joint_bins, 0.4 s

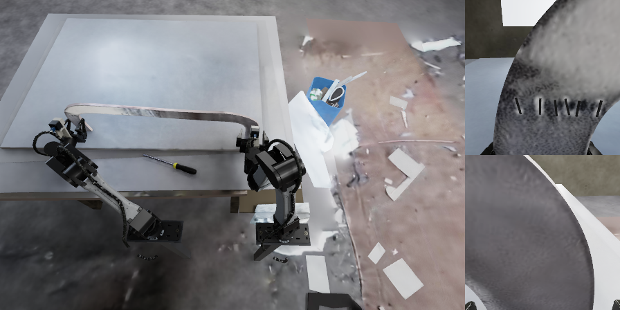R joints 29 112 25 83 32 3, 402 -130 108, 100 -6 -5, -6 -100 -1, 92. L joints 56 146 84 76 58 -11, 436 638 111, 99 -5 12, -5 -100 0, 56. Camera -181 -32 989, 47 -1 -88, 2 -100 2

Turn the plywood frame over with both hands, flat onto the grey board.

117 90 106 100 91 119 255 128 128 128 128 128 128 44
